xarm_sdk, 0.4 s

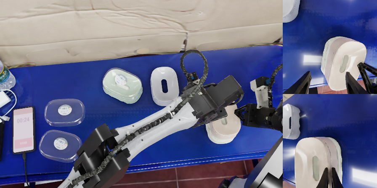R 255 -340 71, 47 40 -79, -2 -89 -46, 8. L 254 -233 99, 24 -29 -93, 17 -93 34, 60. Camera -27 -8 932, 40 -4 -92, -10 -100 0
right.set_servo_cartesian([255.0, -339.9, 70.6, -149.6, -24.3, -14.8])
right.set_gripper_position(71)
left.set_servo_cartesian([253.9, -233.5, 98.5, 160.1, -9.9, 13.9])
left.set_gripper_position(544)

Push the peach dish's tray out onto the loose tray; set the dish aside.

right.set_servo_cartesian([253.6, -325.6, 96.0, -150.1, -24.5, -14.4])
right.set_gripper_position(27)
left.set_servo_cartesian([295.5, -163.0, 115.0, 164.5, -16.3, 34.0])
left.set_gripper_position(850)
